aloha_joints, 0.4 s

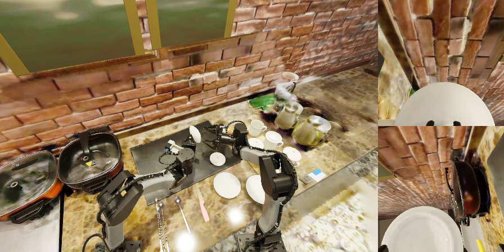R joints 8 112 68 37 -63 91, 462 -96 226, 33 94 -6, -15 -1 -99, 86. L joints -49 108 65 42 -41 -90, 426 -15 252, 99 -15 -2, 2 -1 100, 16. Camera -109 25 900, 69 -4 -72, -4 -100 1
[-0.859, 1.889, 1.136, 0.729, -0.707, -1.574, 0.18, 0.134, 1.958, 1.182, 0.647, -1.097, 1.597, 0.92]

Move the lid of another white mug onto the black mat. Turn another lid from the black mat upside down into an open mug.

[-0.859, 1.889, 1.136, 0.729, -0.707, -1.574, 0.00, 0.135, 1.943, 1.189, 0.766, -1.096, 1.611, 0.93]
